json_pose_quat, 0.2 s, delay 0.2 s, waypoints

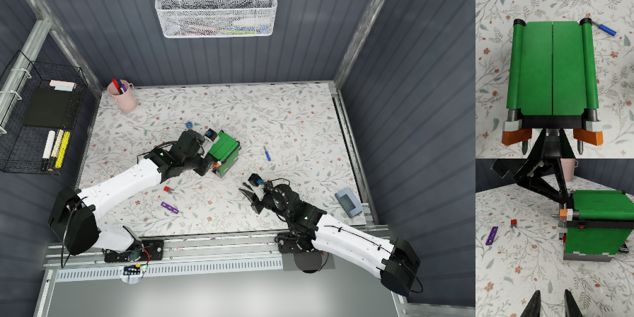R 169 -91 130, 58 73 -35, 78 -62 0, 23. L 282 32 147, 47 -40 -79, -66 -75 -1, 12. Camera -146 -48 965, 46 -3 -89, -5 -100 0
{"right": {"position": [0.169, -0.091, 0.130], "rotation": [0.248, -0.740, -0.359, -0.512], "gripper": 0.023}, "left": {"position": [0.282, 0.032, 0.147], "rotation": [0.112, 0.883, -0.337, 0.308], "gripper": 0.012}}

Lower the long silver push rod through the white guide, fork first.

{"right": {"rotation": [0.245, -0.743, -0.357, -0.510], "gripper": 0.024}, "left": {"position": [0.284, 0.032, 0.142], "rotation": [0.113, 0.887, -0.337, 0.295], "gripper": 0.011}}
